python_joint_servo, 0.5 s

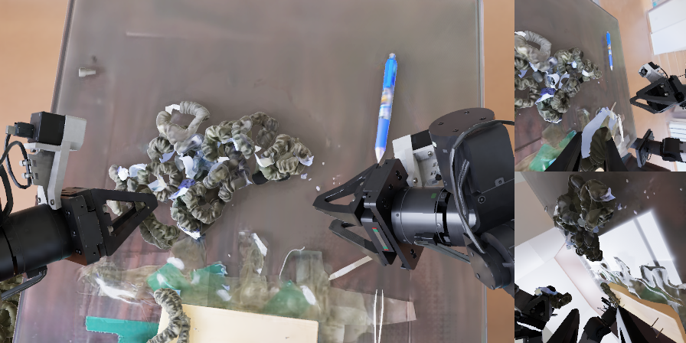R joints 25 93 57 -16 -39 74, 307 -45 113, 15 77 -61, -52 -47 -72, 37. L joints -6 72 41 -11 46 -26, 307 160 152, 43 -76 -49, -22 -61 76, 21. Camera 142 10 840, 28 4 -96, 2 -100 -4
right.servo_j([0.435, 1.624, 0.989, -0.285, -0.678, 1.285])
right.gripper.move(0.037)
left.servo_j([-0.110, 1.264, 0.714, -0.194, 0.796, -0.462])
left.gripper.move(0.021)

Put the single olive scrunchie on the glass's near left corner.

right.servo_j([0.730, 1.928, 1.505, -1.118, -0.018, 1.811])
right.gripper.move(0.027)
left.servo_j([0.029, 1.535, 0.953, -1.151, 0.262, 0.166])
left.gripper.move(0.016)
